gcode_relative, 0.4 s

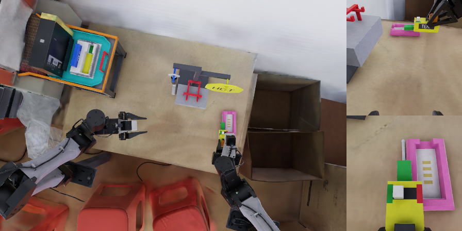R 297 -180 64, 70 16 -70, 24 -97 2, 30. L 275 141 132, 30 -90 -31, -95 -31 0, 46. Camera 290 26 1010, 6 2 -100, 28 -96 0

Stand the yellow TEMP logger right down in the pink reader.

T1 G91 G1 X39.7 Y-15.1 Z2.0 A0.6 B-1.6 C-0.6 S0.0
T2 G91 G1 X0.0 Y0.0 Z0.0 A0.0 B0.0 C0.0 S45.9
